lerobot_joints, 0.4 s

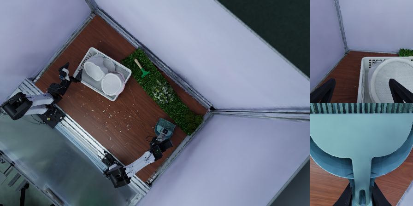R joints -20 106 75 -52 -5 -32, 342 -418 57, 14 4 -99, 21 -98 -1, 31. L joints -6 84 10 72 -19 3, 350 328 152, 97 24 -4, 24 -97 -6, 93. Camera 482 -261 1391, 3 3 -100, 66 -75 0
{"right_j1.pos": -20.5, "right_j2.pos": 106.4, "right_j3.pos": 75.1, "right_j4.pos": -51.9, "right_j5.pos": -4.9, "right_j6.pos": -31.9, "right_grip.pos": 33, "left_j1.pos": -5.6, "left_j2.pos": 84.0, "left_j3.pos": 9.6, "left_j4.pos": 71.6, "left_j5.pos": -18.9, "left_j6.pos": 3.2, "left_grip.pos": 100}

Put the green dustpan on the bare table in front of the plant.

{"right_j1.pos": -6.2, "right_j2.pos": 86.9, "right_j3.pos": 57.4, "right_j4.pos": -50.9, "right_j5.pos": -2.5, "right_j6.pos": -11.7, "right_grip.pos": 28, "left_j1.pos": -5.6, "left_j2.pos": 84.0, "left_j3.pos": 9.6, "left_j4.pos": 71.6, "left_j5.pos": -18.9, "left_j6.pos": 3.2, "left_grip.pos": 100}
